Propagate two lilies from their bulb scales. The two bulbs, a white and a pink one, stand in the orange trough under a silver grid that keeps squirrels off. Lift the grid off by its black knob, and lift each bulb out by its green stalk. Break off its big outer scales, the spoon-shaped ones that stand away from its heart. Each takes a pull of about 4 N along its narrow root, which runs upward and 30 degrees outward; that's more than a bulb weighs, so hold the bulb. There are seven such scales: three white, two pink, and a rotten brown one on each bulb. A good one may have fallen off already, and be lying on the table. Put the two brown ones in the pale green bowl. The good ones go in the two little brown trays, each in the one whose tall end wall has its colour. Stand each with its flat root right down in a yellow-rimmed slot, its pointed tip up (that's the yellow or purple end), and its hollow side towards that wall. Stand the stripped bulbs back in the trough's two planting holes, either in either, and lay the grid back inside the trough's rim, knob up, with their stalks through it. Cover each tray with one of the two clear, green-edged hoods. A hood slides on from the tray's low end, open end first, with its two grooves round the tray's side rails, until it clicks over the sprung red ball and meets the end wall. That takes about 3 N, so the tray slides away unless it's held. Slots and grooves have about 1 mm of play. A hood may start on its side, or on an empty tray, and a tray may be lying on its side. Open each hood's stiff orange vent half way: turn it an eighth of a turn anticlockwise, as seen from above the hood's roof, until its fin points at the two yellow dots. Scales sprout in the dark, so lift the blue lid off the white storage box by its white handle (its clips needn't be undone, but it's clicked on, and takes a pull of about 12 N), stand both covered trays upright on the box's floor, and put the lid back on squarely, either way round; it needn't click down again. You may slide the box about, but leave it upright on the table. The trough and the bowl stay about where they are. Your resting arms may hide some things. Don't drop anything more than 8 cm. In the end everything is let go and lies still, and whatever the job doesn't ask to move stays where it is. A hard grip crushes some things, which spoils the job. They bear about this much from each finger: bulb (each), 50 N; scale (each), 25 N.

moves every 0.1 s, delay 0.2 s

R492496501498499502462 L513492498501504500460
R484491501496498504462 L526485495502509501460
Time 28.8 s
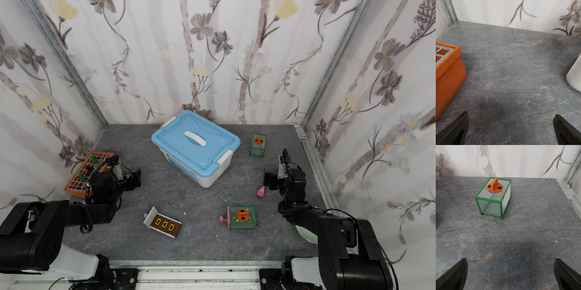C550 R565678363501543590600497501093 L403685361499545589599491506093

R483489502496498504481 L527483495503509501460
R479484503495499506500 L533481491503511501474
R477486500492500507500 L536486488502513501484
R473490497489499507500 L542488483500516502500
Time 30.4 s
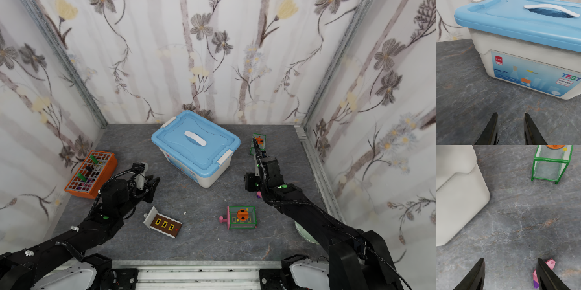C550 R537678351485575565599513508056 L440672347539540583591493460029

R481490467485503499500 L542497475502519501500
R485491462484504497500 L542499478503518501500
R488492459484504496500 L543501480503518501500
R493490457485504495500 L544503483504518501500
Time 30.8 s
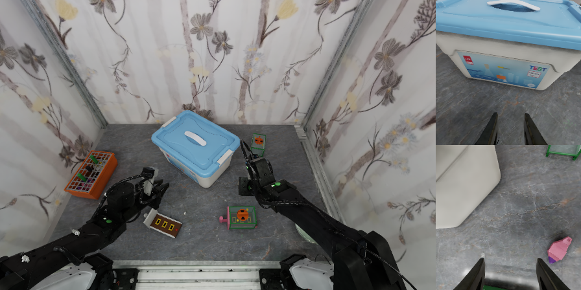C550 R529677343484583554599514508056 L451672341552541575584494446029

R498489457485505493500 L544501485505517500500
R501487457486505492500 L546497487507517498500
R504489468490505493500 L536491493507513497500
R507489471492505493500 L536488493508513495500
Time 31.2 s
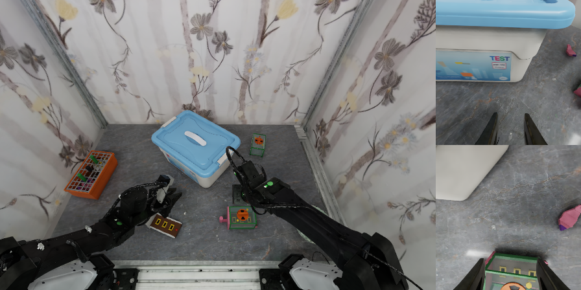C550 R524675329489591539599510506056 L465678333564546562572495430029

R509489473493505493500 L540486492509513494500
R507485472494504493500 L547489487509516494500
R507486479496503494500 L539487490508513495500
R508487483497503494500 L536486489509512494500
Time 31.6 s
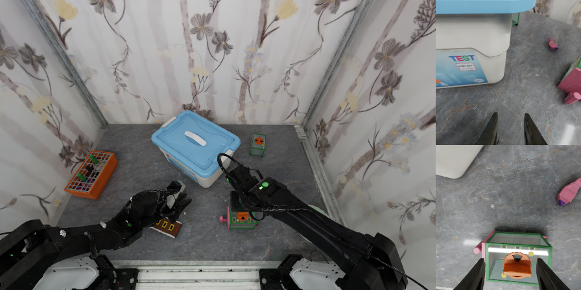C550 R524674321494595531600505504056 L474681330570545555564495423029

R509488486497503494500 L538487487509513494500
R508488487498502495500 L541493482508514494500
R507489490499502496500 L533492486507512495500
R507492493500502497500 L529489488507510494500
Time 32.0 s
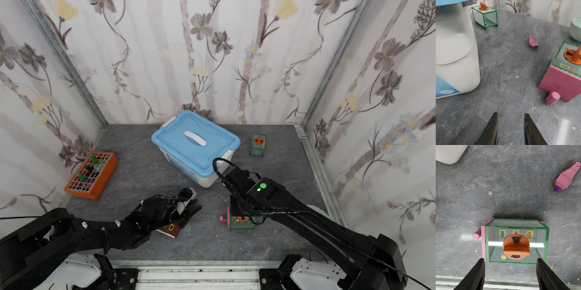C550 R524671316498596527600501504056 L484684325577543546553496415029

R506492497501502497500 L526486490507509493500
R505491499502502498500 L525488489506509494500
R504491499 L522490490505508495500
R504491500 L519489492505507495500
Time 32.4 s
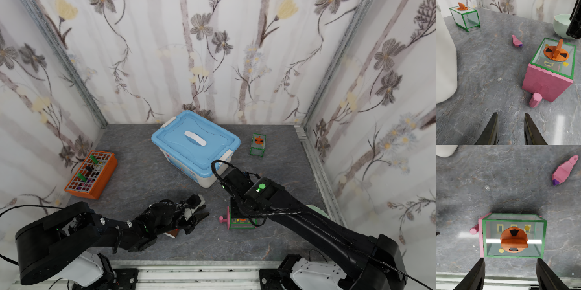C550 R525671314500597525600499503056 L491686320582542540545497411029

R503492500 L516489495505505495500
R503495500 L514490495505505495500
R502498500 L514490495505505496500
L514491494504505496500
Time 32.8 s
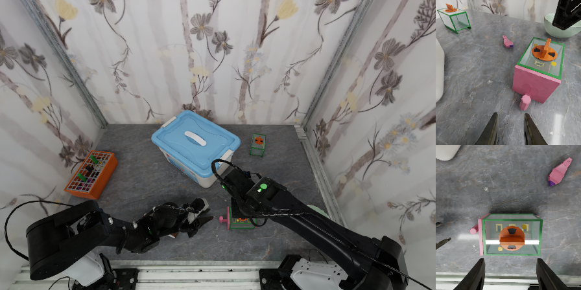C550 R526669314502596527600498502056 L495687318584541536541498409029

L515491494504505496500
L514491494504505496500
L512490496504504496500
L510489498504504496500
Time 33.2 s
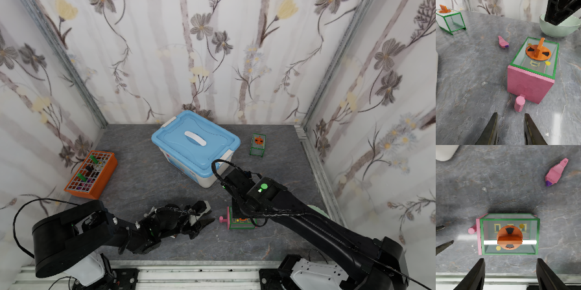C550 R526669314502596527600497501056 L496687316585540534538498408029

L509489499504503496500
L509490499503503496500
L508490500503502496500
L508490500503502496500
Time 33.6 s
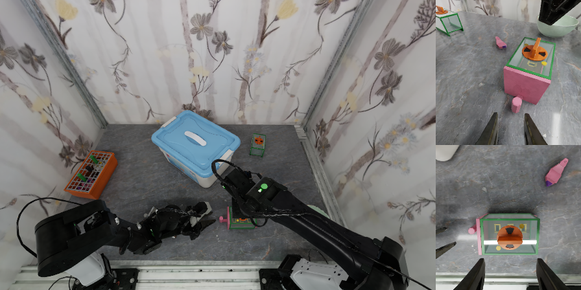C550 R526669314502596527600497501056 L497687316585540533537498407029

L507491500503502497500
L505494499502502498500
L502497499
hold
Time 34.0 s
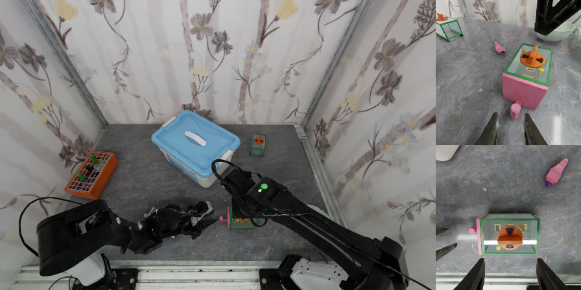C550 R526669314502596527600497501056 L499685316587537533536499407029

hold
hold
L507510500
L512516500500500502500
L515520501
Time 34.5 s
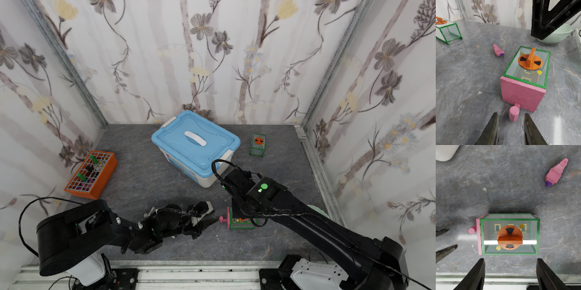C550 R526669314502596527600497501056 L500685316588536532535500406029

L509511503
L506506506
L505505507502498499500
L505507507
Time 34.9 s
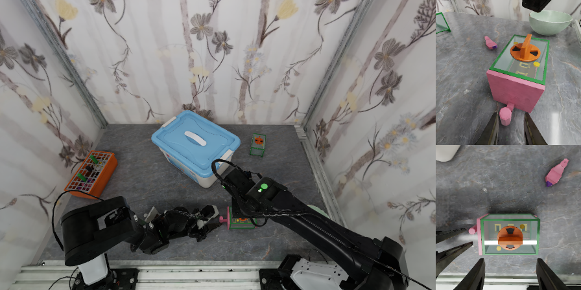C550 R526669314502596527600497501056 L504691314587539529532499405029

L504508506
L503507505
L503505505
L503505505
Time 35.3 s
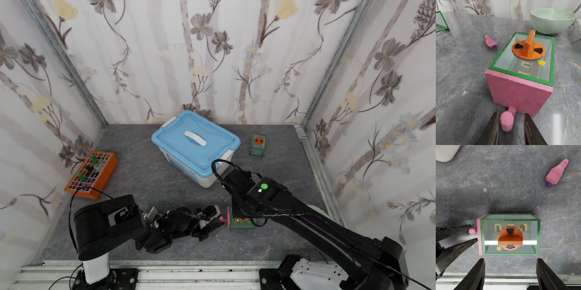C550 R526669314502596527600497501056 L506694315588538529532500405029

L503505505
L502504504
L500503503
L499501503
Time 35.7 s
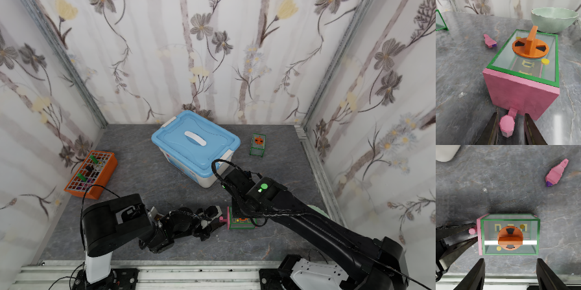C550 R526669314502596527600497501056 L507696316588538529532500405029

L499501504
L498502504
L498502503
L498502503500497501489
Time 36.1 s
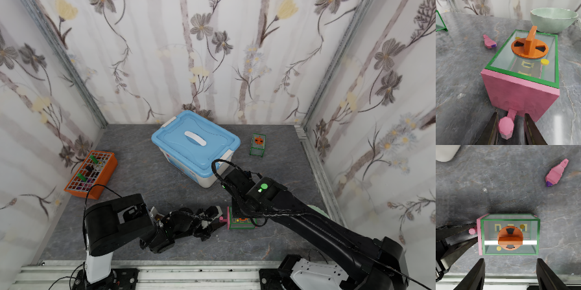C550 R526669314502596527600497501056 L507696316588537529532500405029

L499501502500498500489
L499501501499499500494
hold
hold
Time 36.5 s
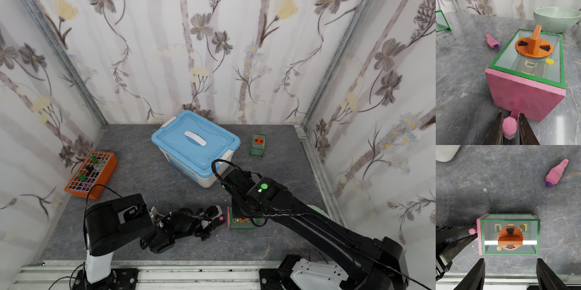C550 R526669314502596527600497501056 L507696317587537532534501406019

hold
L499501500499500500482
L499501500499500500482
L499501500500500500486
L499501500500500500486
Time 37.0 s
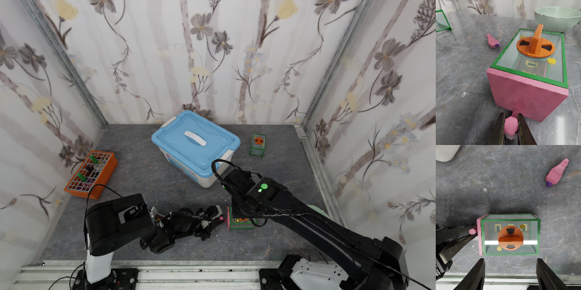C550 R526669314502596527600497502056 L507696317587537532534501406015

L499500500500500500486
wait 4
R500511501
R500519502499500500500
R501524502
R502526500
R502524500
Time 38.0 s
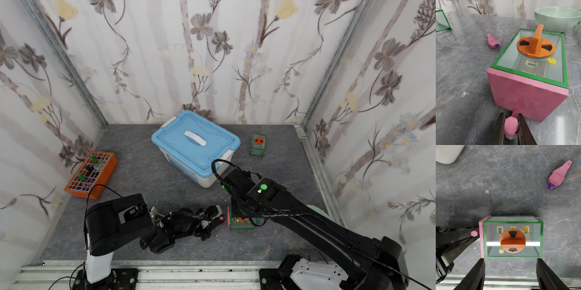C550 R525671315501596528600499501056 L507696317587537532534501406015

R502521501
R502519500
R503517500498499500500
R503517499
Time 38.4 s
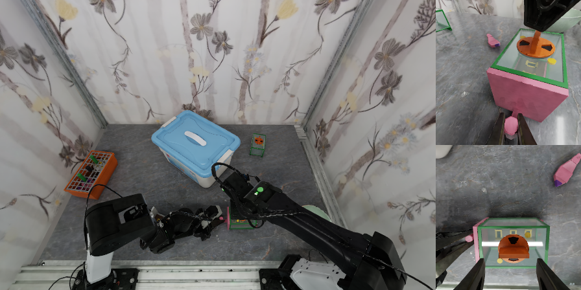C550 R525676315501596527600499501056 L507696317587537532534501406015

R504514498
R503515497
R503515497
R504514497498499498493
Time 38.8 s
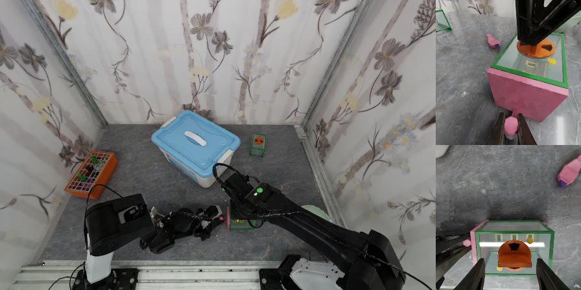C550 R525678316500596527600500501056 L507696317587537532534501406015

R505512497498499498493
R505509497
R505509496
R505509496498499498500
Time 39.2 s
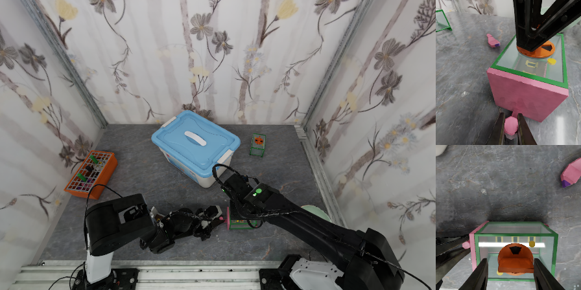C550 R524680316499596527600500502049 L507696317587537532534501406015

R505509496498500498500
R504507496498500498492
R503504498499500498492
R502502499
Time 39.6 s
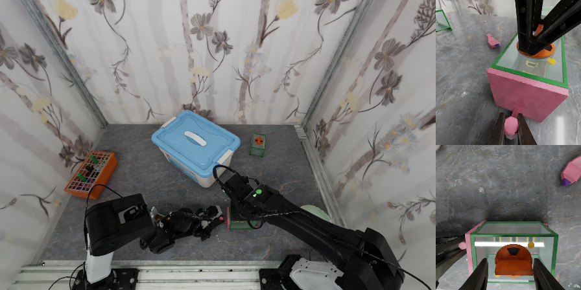C550 R525681316500597526600499502047 L507696317587537532534501406015

hold
hold
hold
R501500500500500500478
R501500500500500500478
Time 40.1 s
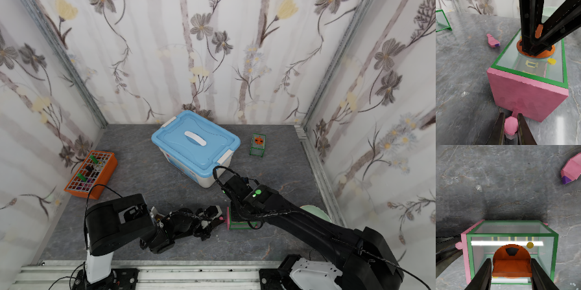C550 R526682316501597526600499502042 L507696317587537532534501406015

R499500500500500500483
R499500500500500500483
R499500500500500500483
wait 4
R501501500500500499490 L500504500
R502501500500500497490 L500507500
R503502500500500496490 L501506500
R505503501499500494490 L501506500
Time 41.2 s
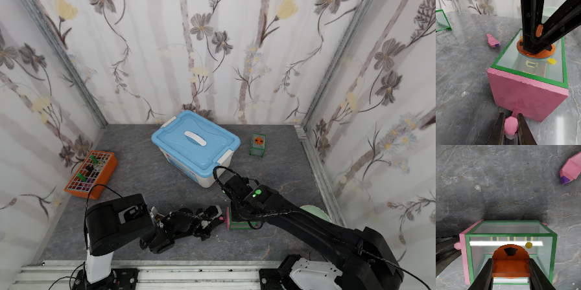C550 R526682316501597526600498502037 L507696317587537532534501406015

R506503501499501493490 L500506500
R507504500499501492490 L500506500
R512504500500501492490 L500506500
R516504500500500491490 L500506500
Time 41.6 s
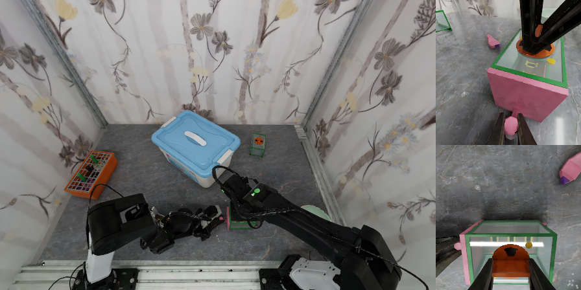C550 R526682316503597525600497502037 L507696317588536532534500406015

R520504500500500490490 L500506500
R524504499500500490490 L500506500
R527503499500501489490 L500506500
R530503499500501488490 L500506500
